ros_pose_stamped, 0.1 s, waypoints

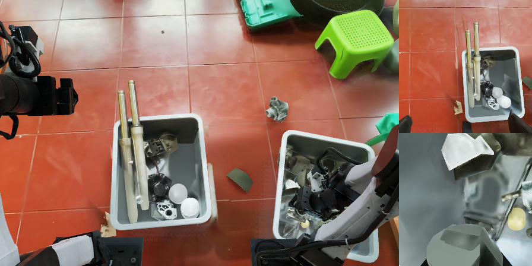R 163 -311 121, 4 31 -95, -29 -91 -30, 47. L 278 296 561, 49 -1 -87, 2 -100 2, 92. Camera -26 4 1056, 43 0 -90, 1 -100 1
right_pose: {position: {x: 0.1629, y: -0.3108, z: 0.1208}, orientation: {x: -0.977, y: 0.148, z: 0.004, w: 0.156}}
right_gripper: {position: 0.0467}
left_pose: {position: {x: 0.2782, y: 0.2958, z: 0.5613}, orientation: {x: 0.967, y: 0.013, z: 0.254, w: 0.008}}
left_gripper: {position: 0.0918}

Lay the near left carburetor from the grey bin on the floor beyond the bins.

right_pose: {position: {x: 0.1829, y: -0.3106, z: 0.2108}, orientation: {x: -0.978, y: 0.148, z: -0.022, w: 0.144}}
right_gripper: {position: 0.0012}
left_pose: {position: {x: 0.2784, y: 0.2958, z: 0.5615}, orientation: {x: 0.967, y: 0.013, z: 0.255, w: 0.008}}
